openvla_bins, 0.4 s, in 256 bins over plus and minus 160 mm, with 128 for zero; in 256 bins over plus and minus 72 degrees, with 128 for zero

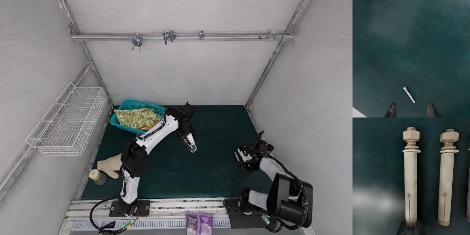R 407 300 886, -6 38 92, 98 -14 13, 10. L 77 130 814, 35 59 73, -89 46 6, 32. Camera 882, 1 -65 -76

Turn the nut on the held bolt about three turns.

128 128 128 128 128 128 0 128 128 128 128 128 128 90
